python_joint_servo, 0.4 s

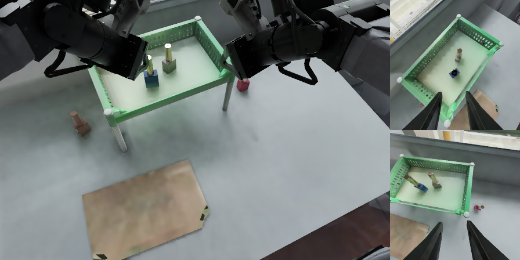R joints 21 94 86 -39 -8 -9, 415 -124 235, 56 38 -74, 55 -84 -1, 45. L joints -30 103 102 -53 1 -1, 406 71 243, 50 -30 -81, -50 -86 1, 44. Camera 21 -6 629, 50 -6 -86, -7 -100 3
right.servo_j([0.364, 1.644, 1.493, -0.677, -0.140, -0.166])
right.gripper.move(0.045)
left.servo_j([-0.531, 1.799, 1.781, -0.917, 0.011, -0.018])
left.gripper.move(0.044)

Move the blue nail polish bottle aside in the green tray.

right.servo_j([0.365, 1.652, 1.497, -0.674, -0.141, -0.164])
left.servo_j([-0.530, 1.849, 1.777, -0.863, 0.012, -0.017])
left.gripper.move(0.045)
